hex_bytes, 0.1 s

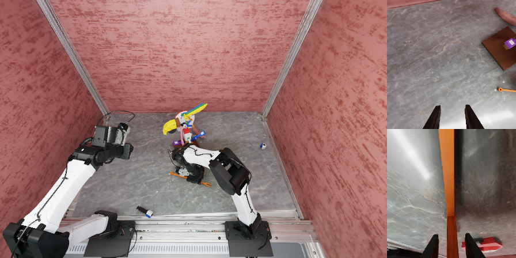R 39 852 350, 33 94 -10, 32 -1 95, 27. L -304 659 425, 13 78 61, 98 0 -21, 27. Camera 889, 0 77 64, 100 0 0

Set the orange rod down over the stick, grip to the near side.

800800800800800800C06800800800800800800B38
